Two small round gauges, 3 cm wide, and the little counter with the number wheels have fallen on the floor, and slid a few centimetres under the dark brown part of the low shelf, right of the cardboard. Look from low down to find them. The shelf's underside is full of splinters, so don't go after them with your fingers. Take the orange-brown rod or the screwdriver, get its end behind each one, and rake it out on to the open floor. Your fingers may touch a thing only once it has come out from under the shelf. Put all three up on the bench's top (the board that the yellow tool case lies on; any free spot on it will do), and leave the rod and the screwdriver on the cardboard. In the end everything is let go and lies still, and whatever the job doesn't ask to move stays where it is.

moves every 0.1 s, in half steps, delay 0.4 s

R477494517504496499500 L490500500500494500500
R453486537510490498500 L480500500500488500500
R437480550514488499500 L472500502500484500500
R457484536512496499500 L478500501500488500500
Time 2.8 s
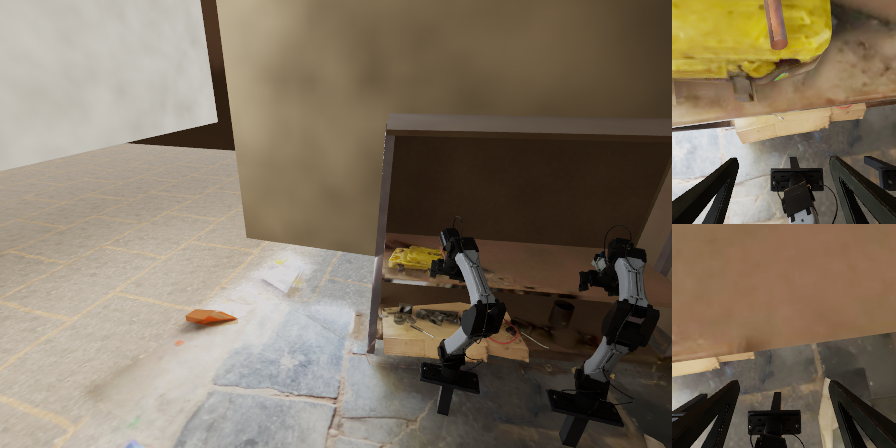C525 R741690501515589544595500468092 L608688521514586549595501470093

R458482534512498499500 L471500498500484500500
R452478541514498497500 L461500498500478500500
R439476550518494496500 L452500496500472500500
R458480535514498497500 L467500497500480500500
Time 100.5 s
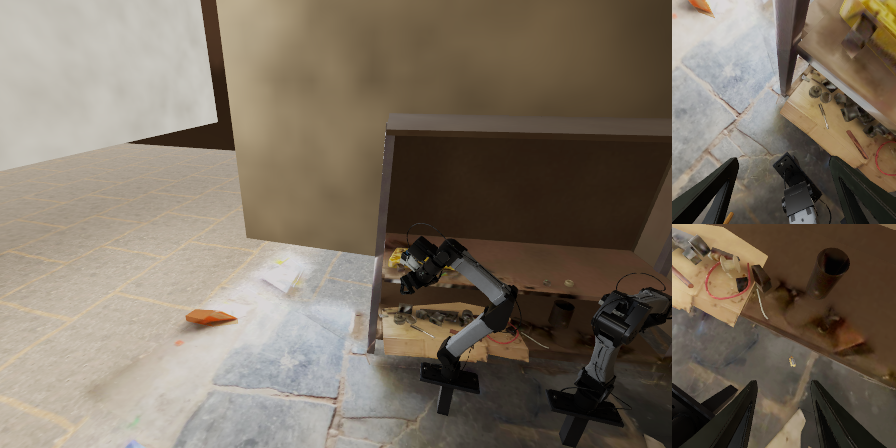C525 R754726486486583553596499527056 L568688506472586542584502554093

R499574494503486505500
R502578498505486505500
R502594498504484509500
R493576495502488510500
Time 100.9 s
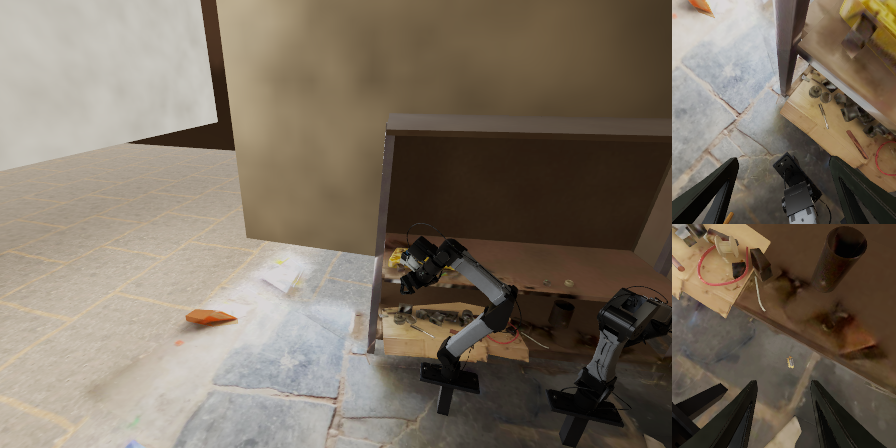C525 R758738486482583553594499533056 L568688506472586542584502554093

R491572496504488507500
R496578499505488505500
R495594497504486507500
R487574495502488510500
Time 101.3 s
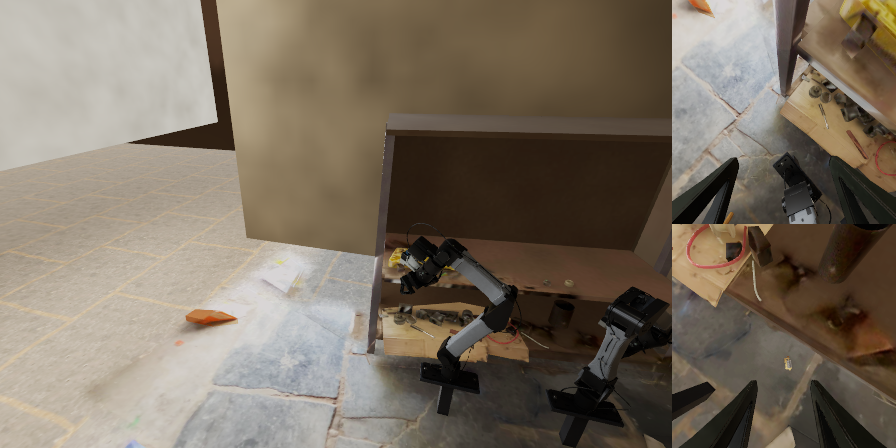C525 R761749486478582552592500540056 L568688506472586542584502554093

R484572493502488508500
R491578496505488505500
R489594496503488505500
R484572493504490507500
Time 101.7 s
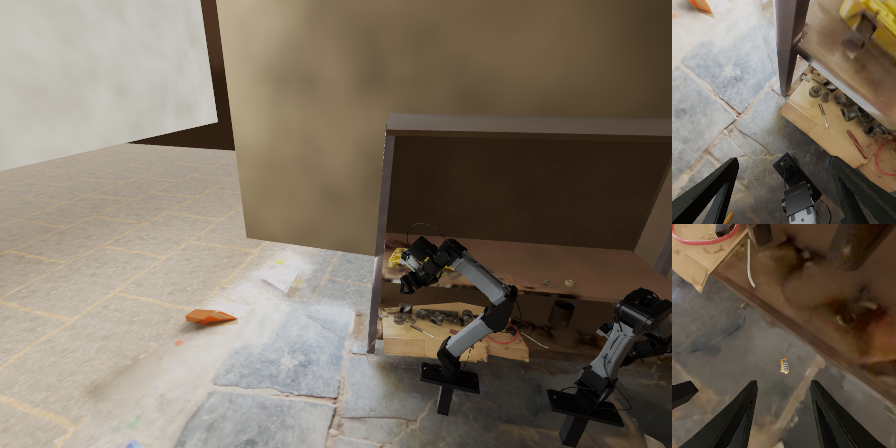C525 R764761487474582551589500545056 L568688506472586542584502554093

R482568494503490505500
R487570497505490503500
R487576497505490505500
R487566495503490505500
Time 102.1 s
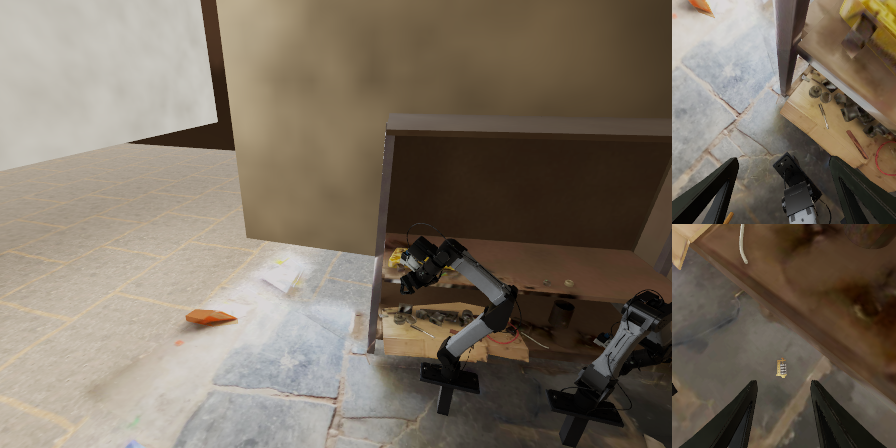C525 R765773488471582550587500550056 L568688506472586542584502554093

R491538498504494501500
R498528500506496499500
R496528499
R491534498
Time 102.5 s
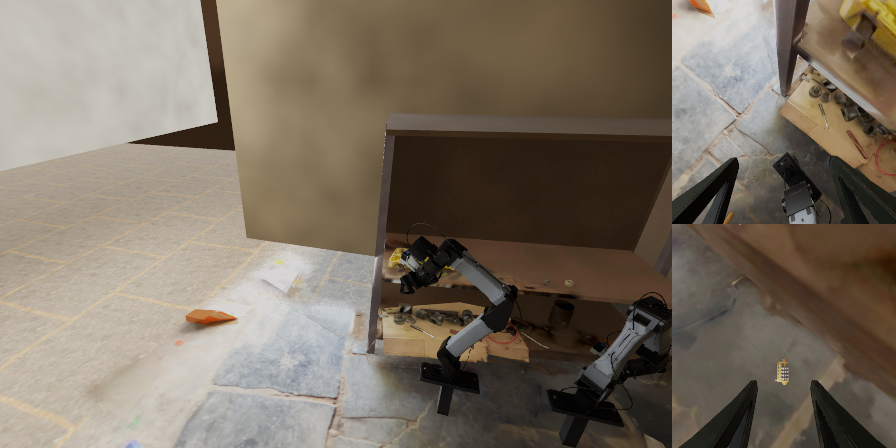C525 R765785488468581549584501554056 L568688506472586542584502554093

R489530496
R491524498
R493522497
R493522497
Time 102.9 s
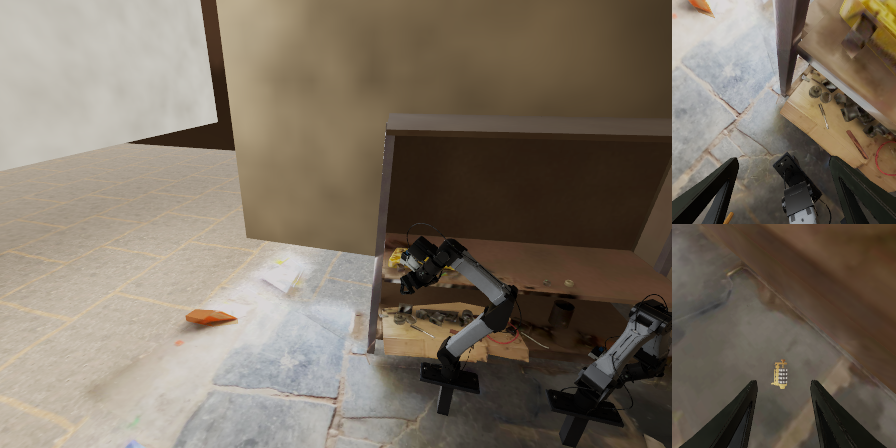C525 R765790488468581549583500555056 L568688506472586542584502554093

R491522498
R491518498
R491512498
R491508498
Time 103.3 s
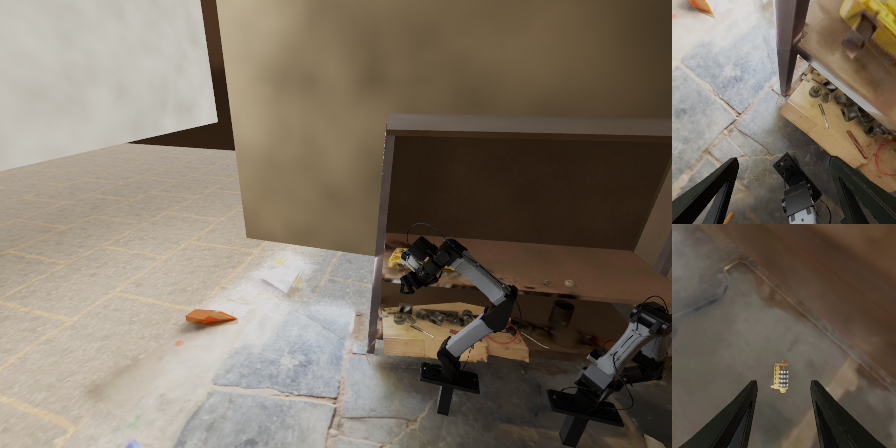C525 R765794488467581549583500556056 L568688506472586542584502554093

R491506498
R491506498
R491506498
R491506498
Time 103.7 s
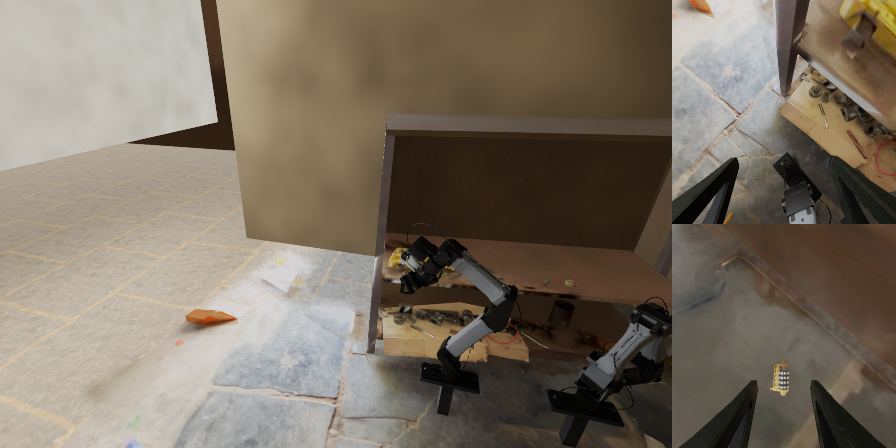C525 R765795488467581549583500556056 L568688506472586542584502554093

R493504497
R493502497
R493500497
R493500497
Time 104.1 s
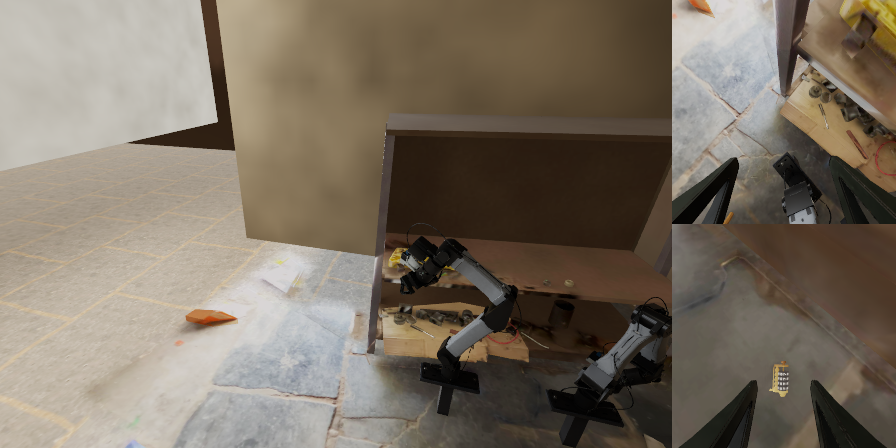C525 R765796488467580550583499556056 L568688506472586542584502554093

R493502497
R493502495
R493502495
R493502495
R493502495
R493502495
R484528491499498506500
R477550487498498509500
R477552487498498509500
R488544492
R500536498
